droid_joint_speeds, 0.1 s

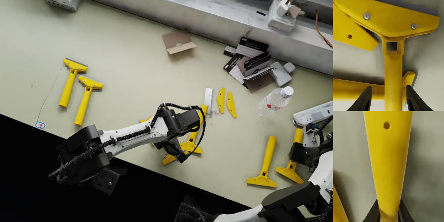R joints -32 125 95 -59 -2 -37, 360 -448 24, 4 1 -100, 9 -100 -1, 23. L joints -42 106 70 -60 -3 78, 232 32 39, -4 9 -99, -86 50 8, 50. Camera 138 -24 932, 21 9 -97, 39 -92 0

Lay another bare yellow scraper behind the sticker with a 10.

[0.00, 0.01, 0.01, -0.01, 0.01, 0.01, 1.00, 0.01, 0.00, -0.01, 0.01, 0.02, 0.02, 0.47]
